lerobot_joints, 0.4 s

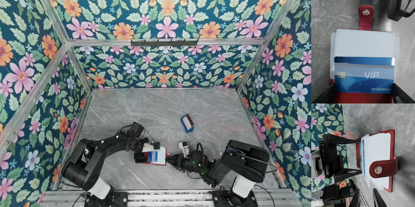R joints 54 101 11 67 -13 79, 175 1 53, 34 86 -37, -6 -38 -92, 21. L joints -26 91 41 -26 27 61, 218 109 30, -1 -51 -86, -100 2 0, 84. Camera -114 65 907, 62 0 -78, -1 -100 -1
{"right_j1.pos": 54.1, "right_j2.pos": 100.8, "right_j3.pos": 11.3, "right_j4.pos": 67.5, "right_j5.pos": -13.5, "right_j6.pos": 79.1, "right_grip.pos": 22, "left_j1.pos": -26.2, "left_j2.pos": 90.7, "left_j3.pos": 41.2, "left_j4.pos": -25.7, "left_j5.pos": 27.4, "left_j6.pos": 61.0, "left_grip.pos": 88}

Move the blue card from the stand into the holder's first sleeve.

{"right_j1.pos": 54.3, "right_j2.pos": 101.0, "right_j3.pos": 11.5, "right_j4.pos": 66.9, "right_j5.pos": -12.9, "right_j6.pos": 79.4, "right_grip.pos": 23, "left_j1.pos": -26.2, "left_j2.pos": 90.7, "left_j3.pos": 41.2, "left_j4.pos": -25.7, "left_j5.pos": 27.4, "left_j6.pos": 61.0, "left_grip.pos": 82}
